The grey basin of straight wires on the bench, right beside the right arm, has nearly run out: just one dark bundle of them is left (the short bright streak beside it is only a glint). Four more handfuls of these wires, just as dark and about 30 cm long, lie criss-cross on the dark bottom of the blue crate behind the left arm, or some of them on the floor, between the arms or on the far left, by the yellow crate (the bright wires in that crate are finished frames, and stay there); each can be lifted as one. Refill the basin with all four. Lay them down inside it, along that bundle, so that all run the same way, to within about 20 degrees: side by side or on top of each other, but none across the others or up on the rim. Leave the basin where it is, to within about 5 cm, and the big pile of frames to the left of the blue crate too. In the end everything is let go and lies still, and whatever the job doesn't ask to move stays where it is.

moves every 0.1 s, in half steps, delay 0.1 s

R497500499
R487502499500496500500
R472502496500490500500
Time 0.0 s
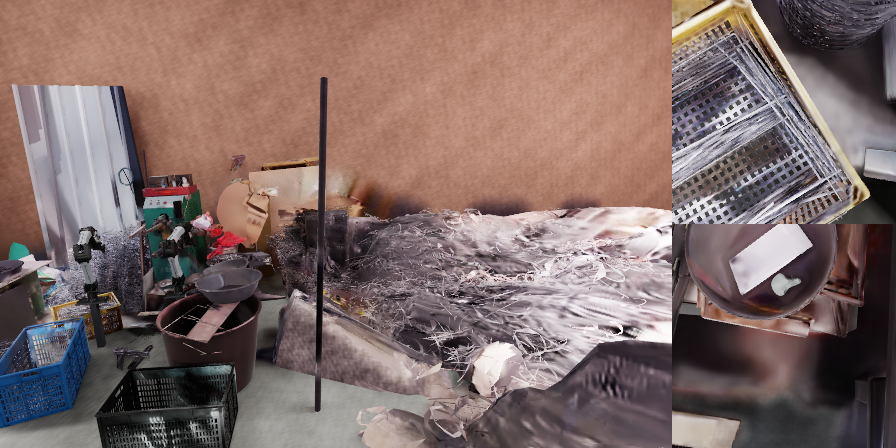C514 R181733944490588546598501520094 L008733909490588546598501521095

R455504495501486502500
R437506489501480502500
R424504484502476504500
R413502478503472503500
R403498471506468504500
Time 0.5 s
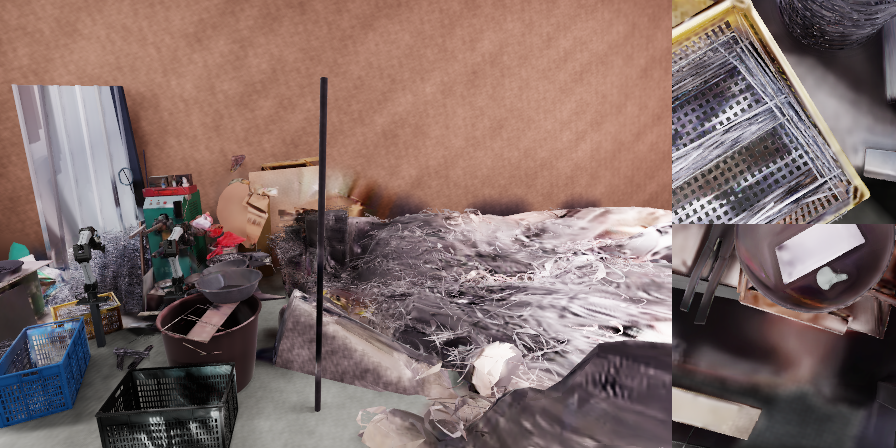C514 R168736942482590540594503535094 L008733909490588546598501521095

R395500461505464507500
R391500450505462507500
R386502439505460507500
R385504427503458507500
R389504414504456509500
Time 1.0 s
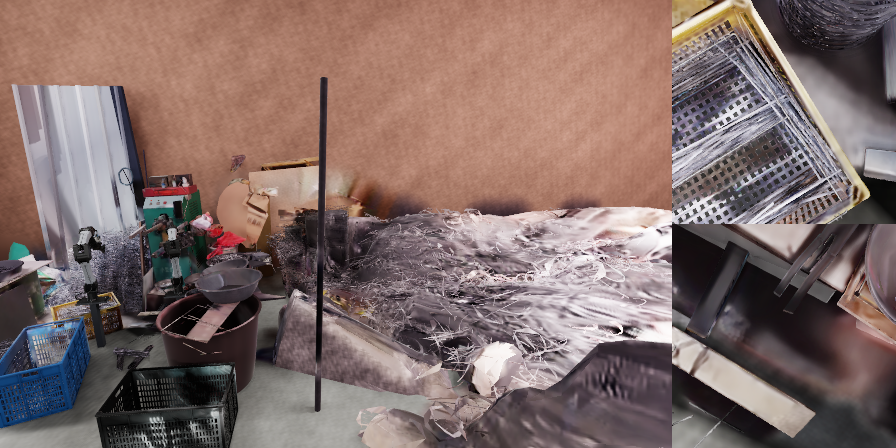C514 R145739929469590531577505563094 L008733909490588546598501521095

R397504402502456510500
R402506389502454510500
R411504379500452511500
R422506370499450509500
R435506365499452509500
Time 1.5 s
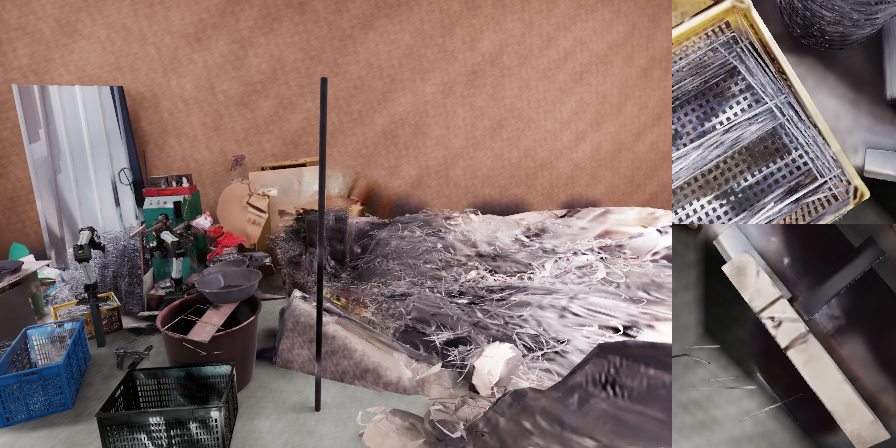C514 R125742904457589514548509588094 L008733909490588546598501521095

R449508357498452510500
R465508354498452510500
R481506356495454509500
R494506360495454509500
R505506366495456509500
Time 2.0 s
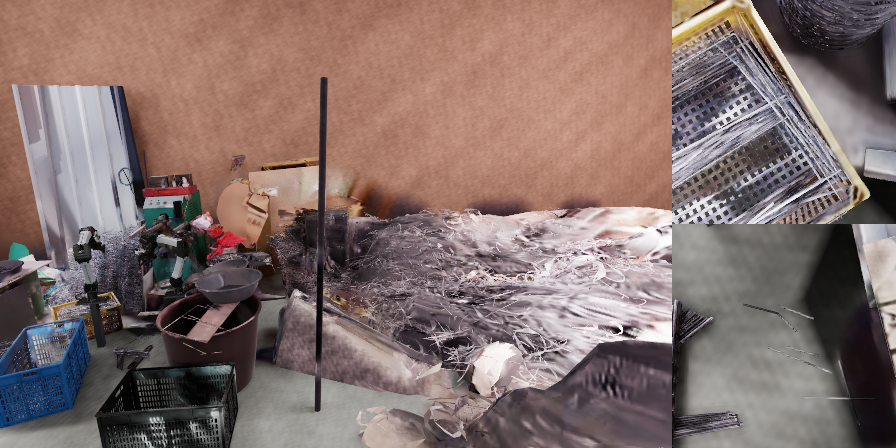C514 R119746872455589493509512599094 L008733909490588546598501521095

R518508371495458509500
R525506379494460507500
R532504389494462507500
R537504400494464507500
R541504411494468507500
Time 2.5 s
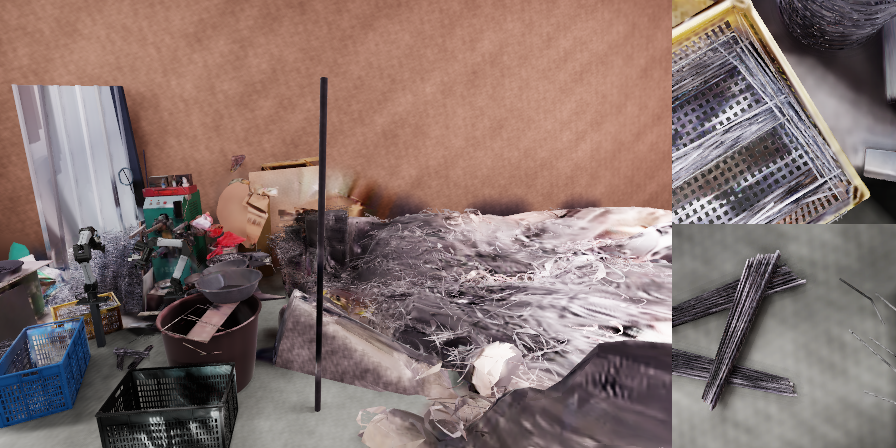C514 R126750846461589476476515596094 L008733909490588546598501521095

R541502422493472505500
R538500434493476505500
R533500445493480505500
R528498458493484505500
R521496467494488507500
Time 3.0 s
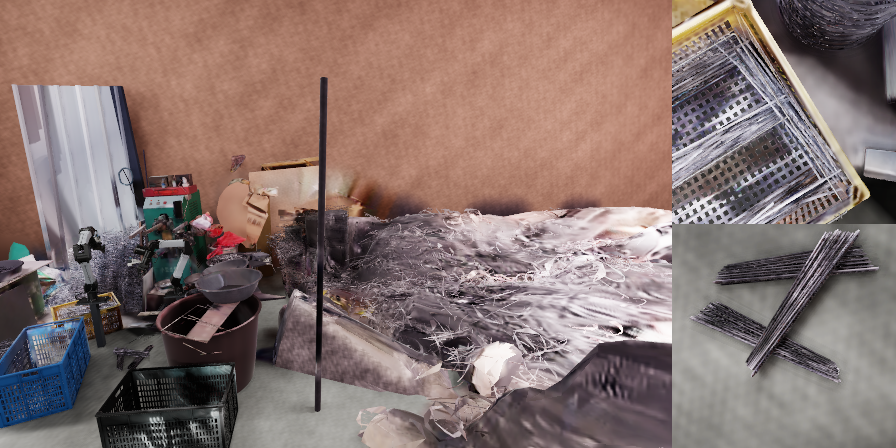C514 R136752833467589467457517589094 L008733909490588546598501521095

R510492478496494506500
R504492488496498506500
R496492495496500506500
R495492498496502506500
R495492498498502505500
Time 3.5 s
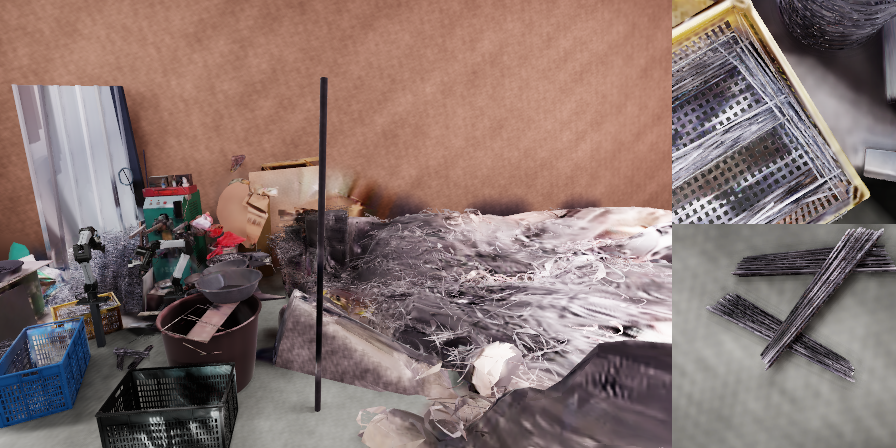C514 R138752831468588465454518587094 L008733909490588546598501521095

R495492498498502505500
R495492498
R497492497
R499494498
hold
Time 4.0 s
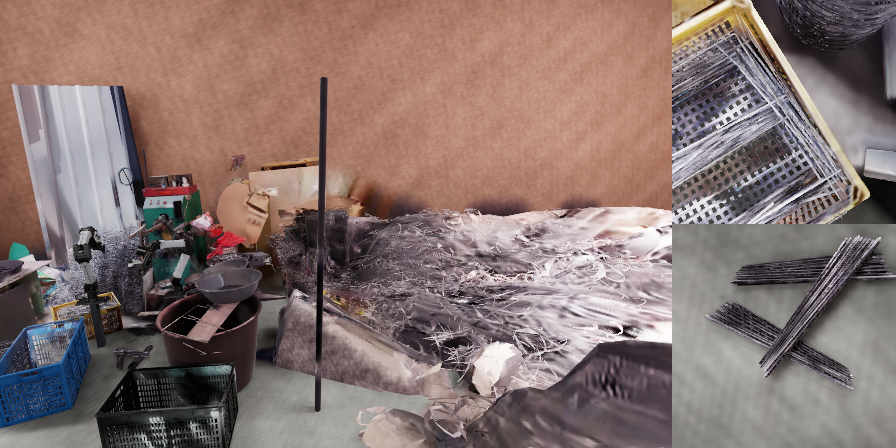C514 R137751831466587465455518587094 L008733909490588546598501521095

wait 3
R497500497
R489504489
R479512481500504496500
R465522467501506493500
R449534456502510488500
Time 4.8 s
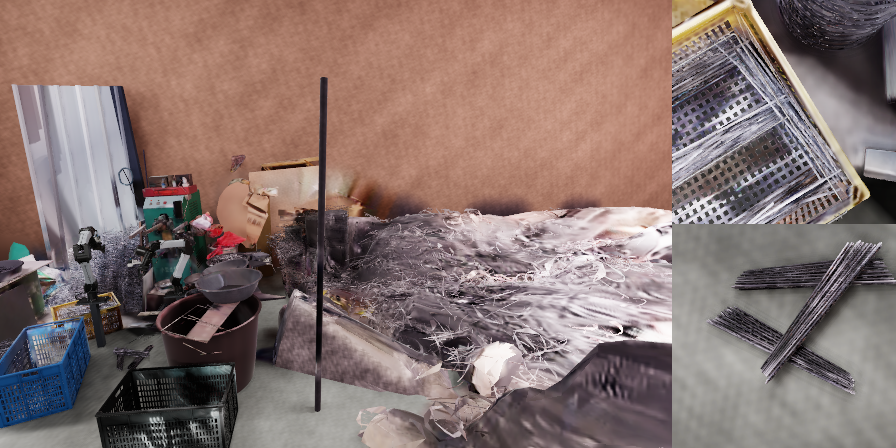C514 R135753829467588466456518588094 L008733909490588546598501521095

R438538445502512488500
R427544435500514489500
R420556427500516489500
R416572422502518488500
R413592421501522487500
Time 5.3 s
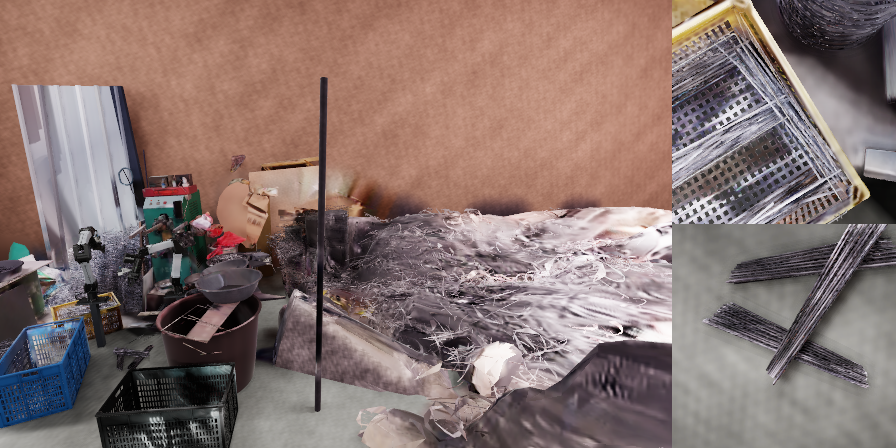C514 R123766818475593472465518592094 L008733909490588546598501521095

R415608421501524487500
R418626423503524486500
R424642426504526488500
R430658430504526488500
R442674439505528487500
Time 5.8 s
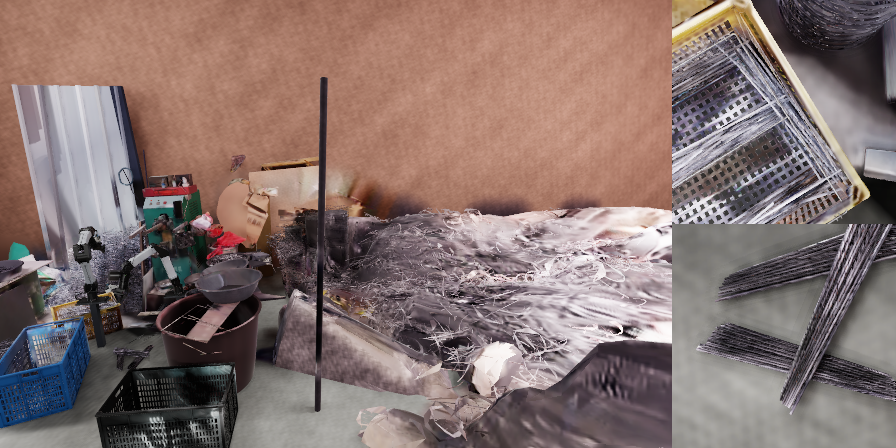C514 R108799803485597482483515597094 L008733909490588546598501521095

R453684450505528487500
R467692462508528488500
R478696474508528488500
R492698486509526490500
R504694500509526490500
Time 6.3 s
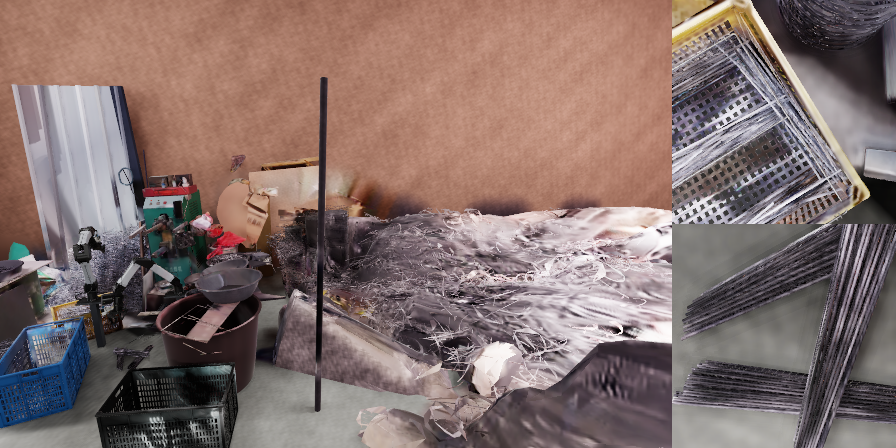C514 R105834797492599490498510599094 L008733909490588546598501521095

R516688513511524491500
R526676520511524491500
R530662526510522492500
R535644533510520492500
R536626535510516494500
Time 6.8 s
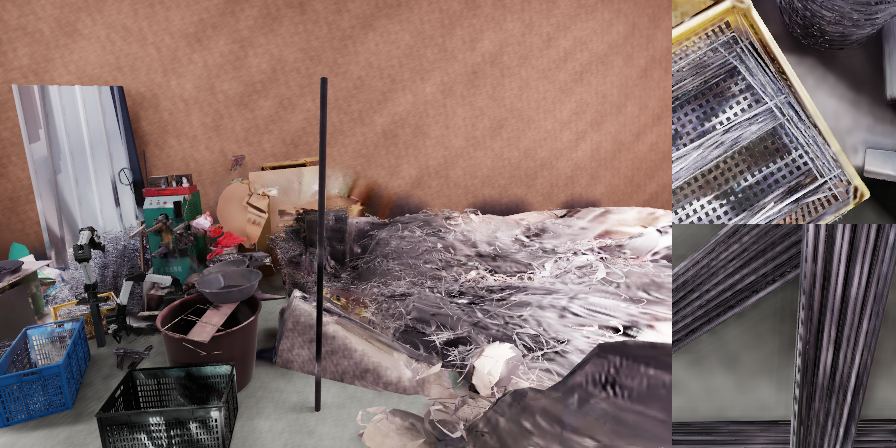C514 R110868801498600497512503599094 L008733909490588546598501521095

R534604534508514494500
R530582531509510496500
R524556527507508497500
R517536521507504497500
R515524520507502495500
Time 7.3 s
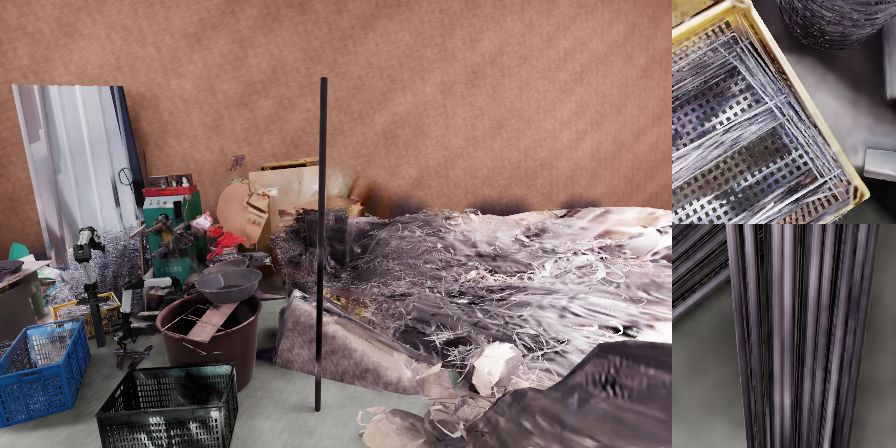C514 R114881804499600498518502598094 L008733909490588546598501521095

R516522522508502494500
R519522525508502494500
R522522528510502492500
R522524528510500492500
R522522528510500492500
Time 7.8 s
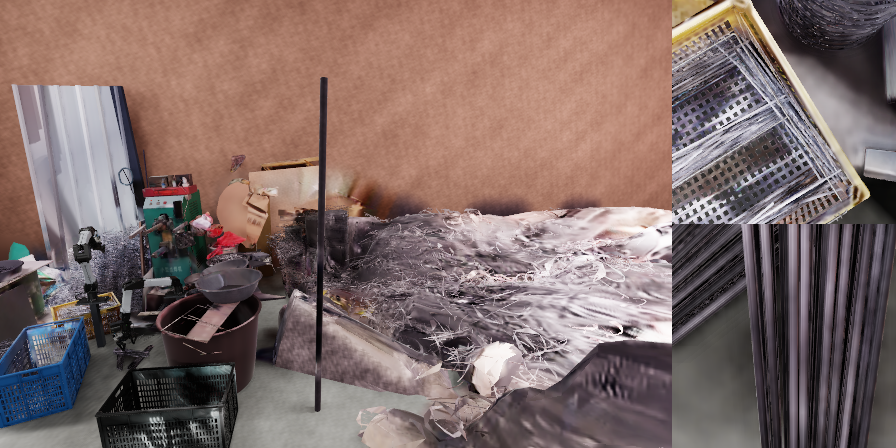C514 R113882803498600498519503598094 L008733909490588546598501521095

R515514520507500495500
R507504512506500498500
R502498506
R502498504
hold
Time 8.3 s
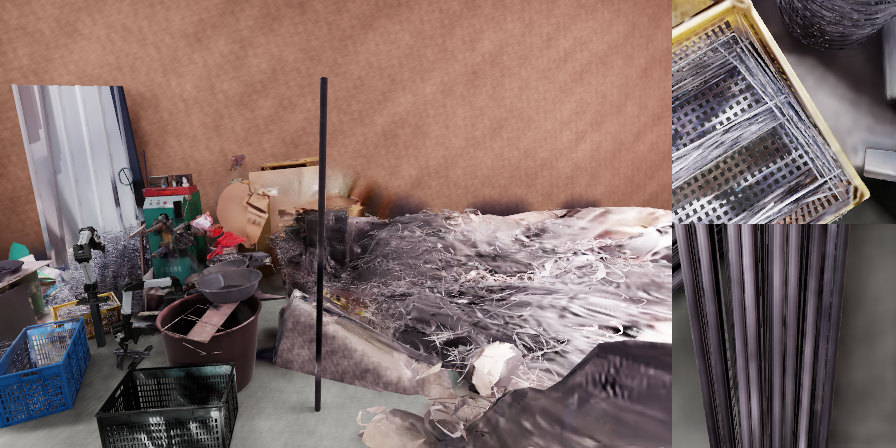C514 R115884806500600501519499598094 L008733909490588546598501521095

hold
hold
R494518496500502500482
R491536495499502498482
R488548492500502500490
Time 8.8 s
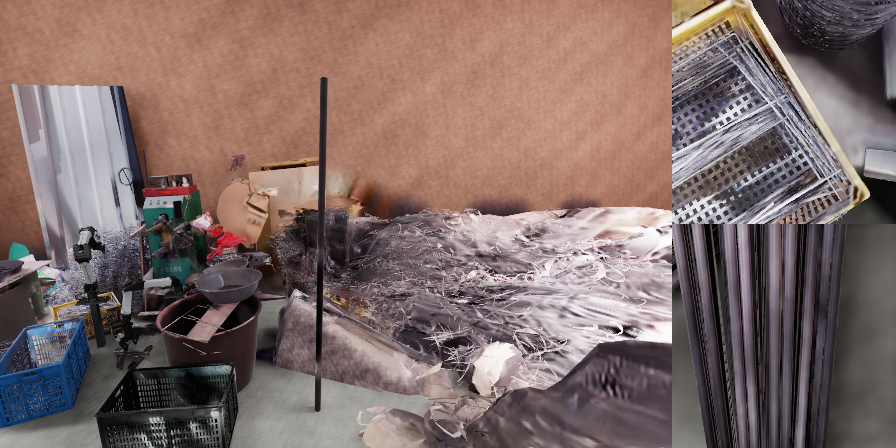C514 R114885805500600501519499598077 L008733909490588546598501521095

R496548500
R502532506501504497500
R502524504
R498522501
R495522498
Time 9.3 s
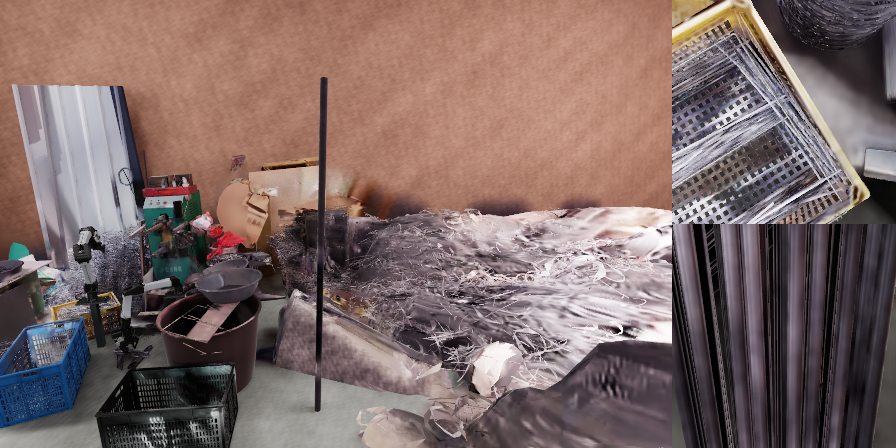C514 R114892805500600501520499598077 L008733909490588546598501521095

R498524501
R502524504
R500524504
R499522503
R498514501
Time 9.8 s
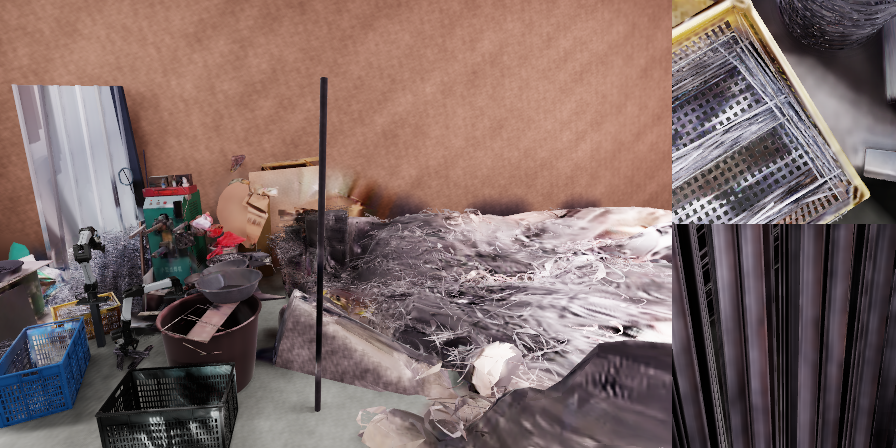C514 R114896805500600502520498598077 L008733909490588546598501521095

R498508501
R498504501
R498504501
R498504501
R498504501
R498504501
R497504499
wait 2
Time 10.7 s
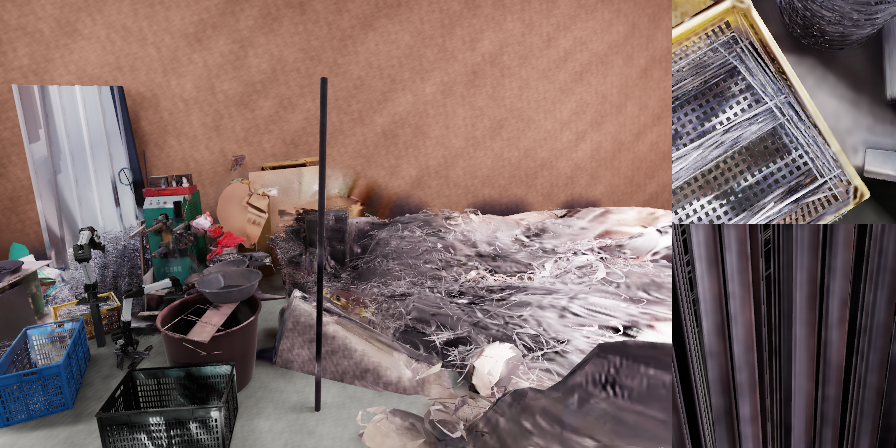C514 R114897805500600502520498598077 L008733909490588546598501521095

hold
hold
R499500498498500501483
R501500497498500501483
R502500499500500500491
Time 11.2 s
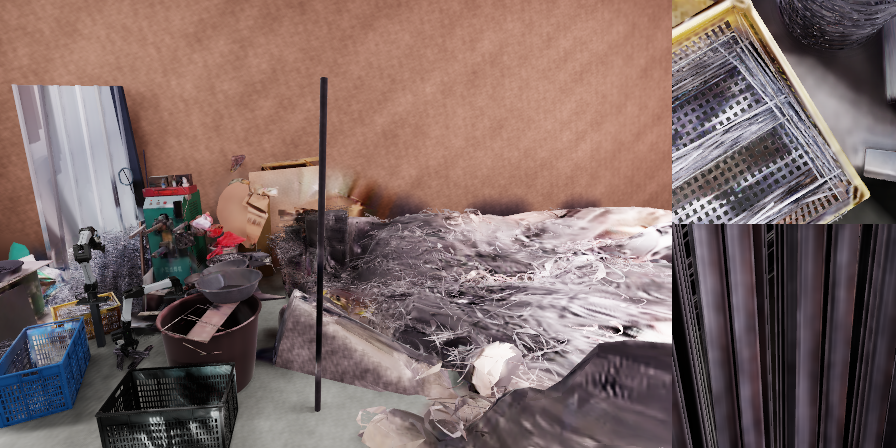C514 R114897805500600502520498598061 L008733909490588546598501521095

hold
hold
hold
R501500502499500498460
R501500502499500498460
R502500499500498500460
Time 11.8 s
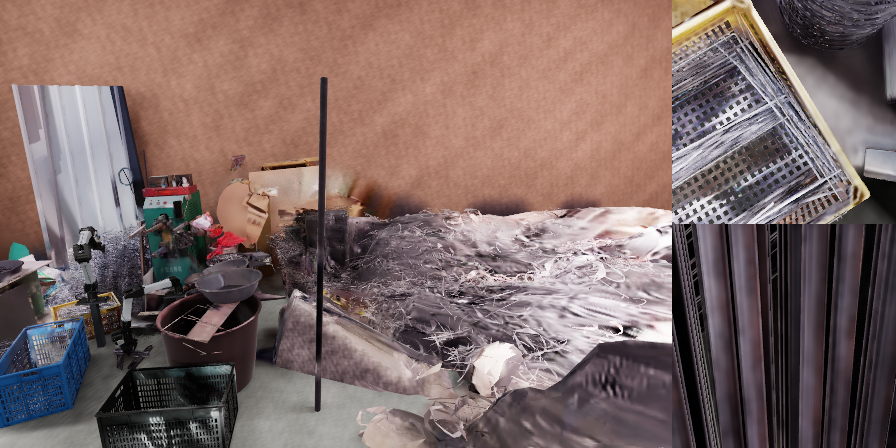C514 R114897805500600501520499598035 L008733909490588546598501521095

R502500499500498500467
R502500499500498500466
R501500502500500500466
R500470500
R500440500
R499412498
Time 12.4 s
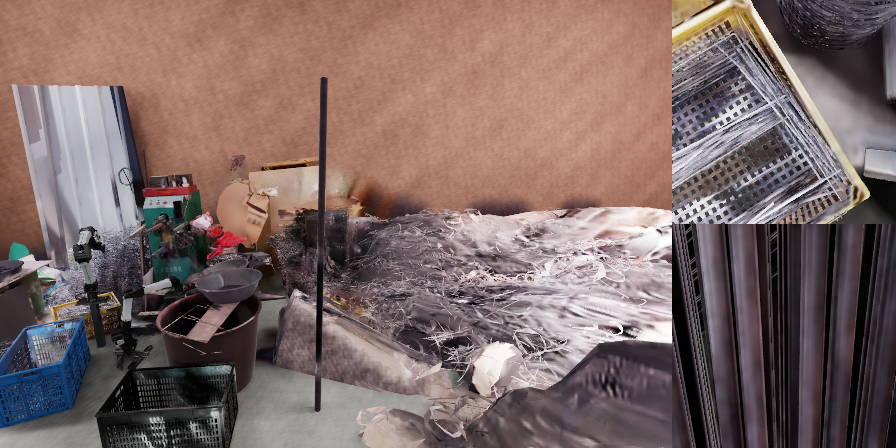C514 R115897806500600501520499598035 L008733909490588546598501521095

R490408491
R463382468496500506490
R437362448489502511490
R431374442486502514490
R432368446486504514490
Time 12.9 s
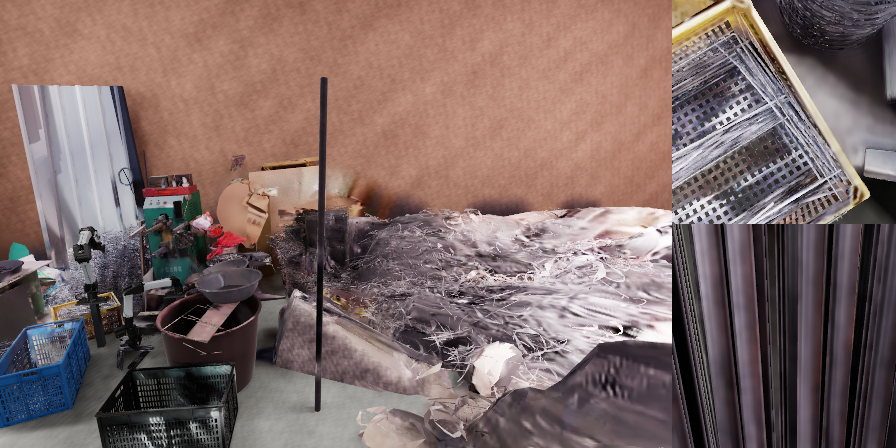C514 R120887810507600505520493598035 L008733909490588546598501521095

R442392459490504513490
R456386482494508507490 L475504493498494501500
R458376494495514504490 L453506487498486501500
R455360497494518502490 L434510482496482502500
R450372490493516505490 L450510488498488501500
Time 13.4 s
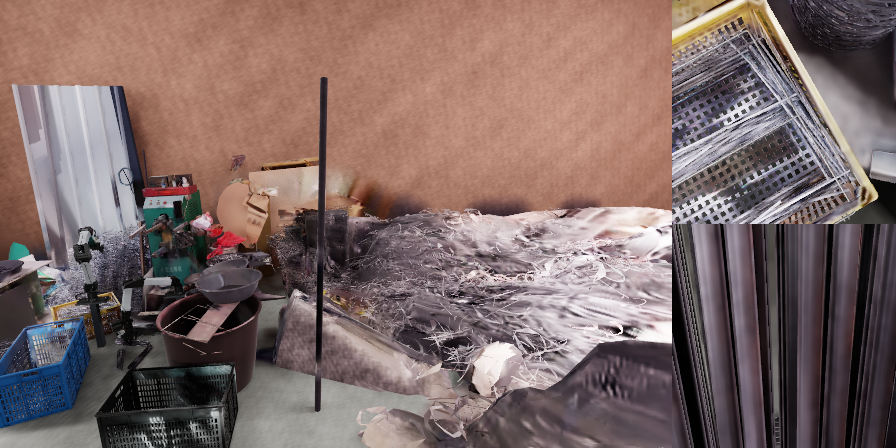C514 R118875810508600504524495597035 L002734907486588545596501528095

R447372492490520508490 L451510486498490501500
R452372500490524506490 L447510483498490501500
R464368517490528502490 L436514477497486499500
R464384513493524503490 L452514483497490499500
R464384517491526504490 L456514482497492499500
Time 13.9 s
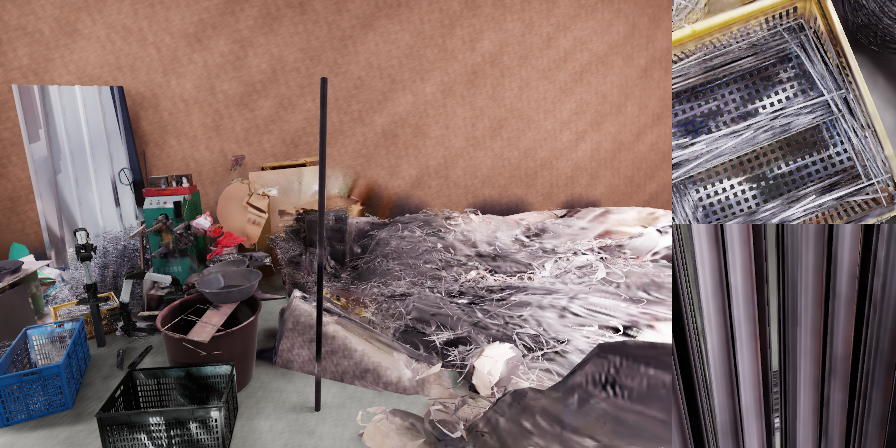C514 R115860815510599500537496593035 L000735902480589541592502539095

R468384522490528502490 L453512476497492499500
R474376530489530500490 L441514468497486499500
R472390522490526502490 L456514477497490499500
R472392527491528504490 L458512476499492498500
R478392531488528503490 L455512469499492498500
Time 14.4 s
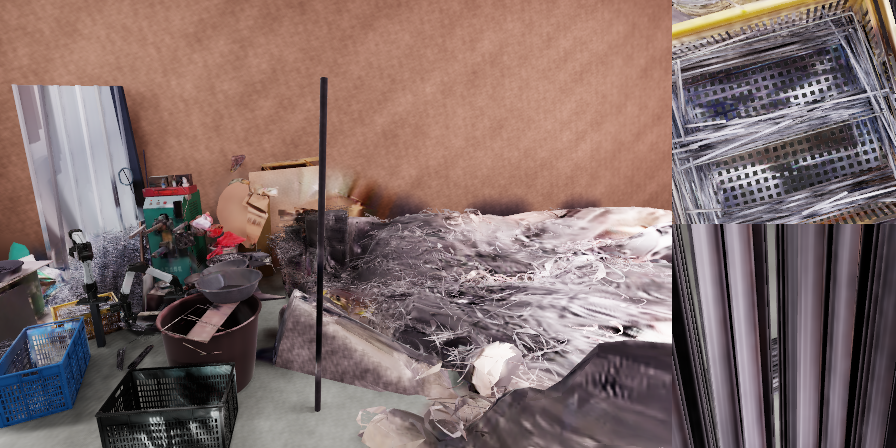C514 R112849823512599496552497585035 L000737897476590538588503547095

R485386541489532500490 L442516459497486499500
R488382550489536500490 L441518453497486499500
R487382553490538502490 L446518453497486499500
R492386553488536503490 L449516450499486498500
R498390553487536501490 L451516449499486498500
